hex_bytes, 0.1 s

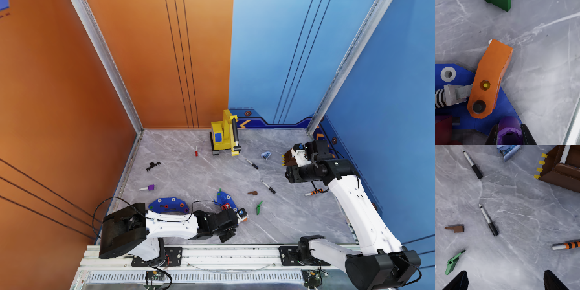R 327 656 396, -7 88 47, 99 0 14, 68. L 62 836 238, 50 83 25, 44 1 -90, 21. Camera 874, 0 76 65, 100 0 0

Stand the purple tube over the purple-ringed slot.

80080080080080080048A8087F9803800800800FFF
